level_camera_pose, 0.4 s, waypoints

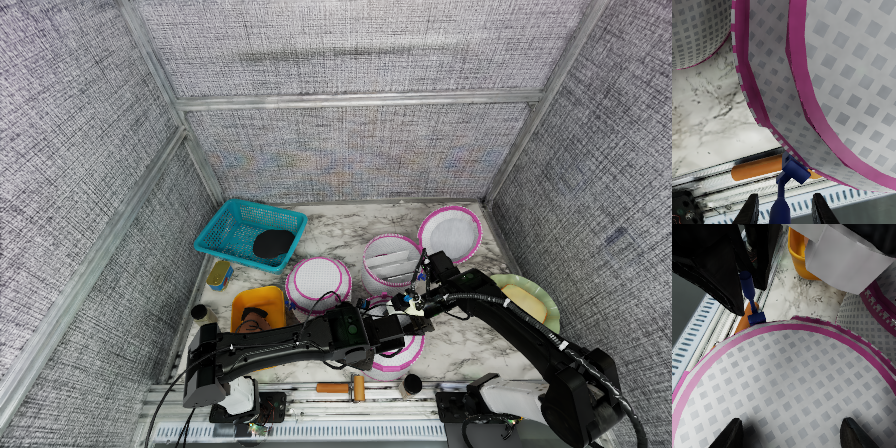R 129 725 269, -79 58 -20, -24 1 97, 52. L 24 740 202, 4 98 18, 95 2 -30, 29. Camera 903, -2 77 64, 100 2 0
R532681317421558480476501597052 L506685301504598518595502470029

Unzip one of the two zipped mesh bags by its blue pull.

R532676318421558480477502597052 L504677301504598518595502470030
